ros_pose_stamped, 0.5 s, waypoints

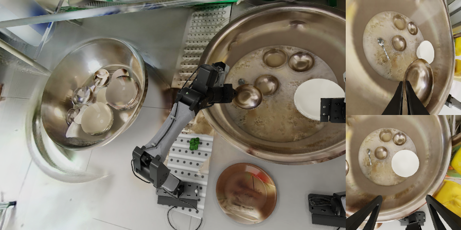R 279 -254 309, 47 -1 -88, -1 -100 0, 92. L 369 61 228, 34 -56 -75, -20 -83 53, 8. Camera 0 8 1059, 30 31 -90, 10 -95 -30
right_pose: {position: {x: 0.2794, y: -0.2541, z: 0.3091}, orientation: {x: 0.970, y: -0.004, z: 0.241, w: 0.002}}
right_gripper: {position: 0.0918}
left_pose: {position: {x: 0.3686, y: 0.0612, z: 0.2278}, orientation: {x: 0.935, y: -0.047, z: 0.196, w: 0.291}}
left_gripper: {position: 0.0078}

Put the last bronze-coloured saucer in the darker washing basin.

right_pose: {position: {x: 0.2793, y: -0.2541, z: 0.3092}, orientation: {x: 0.970, y: -0.005, z: 0.242, w: 0.002}}
right_gripper: {position: 0.0920}
left_pose: {position: {x: 0.3779, y: -0.0324, z: 0.0967}, orientation: {x: 0.929, y: -0.187, z: 0.207, w: 0.244}}
left_gripper: {position: 0.0000}
